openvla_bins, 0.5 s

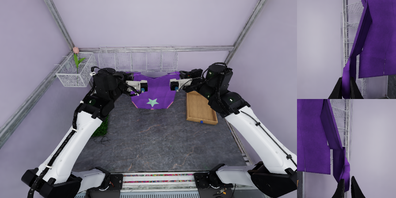R 163 -125 559, -44 -57 70, -2 -77 -64, 11. L -84 -116 562, 35 -59 73, -1 77 63, 11. Camera 790, 0 -64 -77

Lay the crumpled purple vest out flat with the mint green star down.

128 140 128 120 129 127 0 128 140 128 120 128 128 0
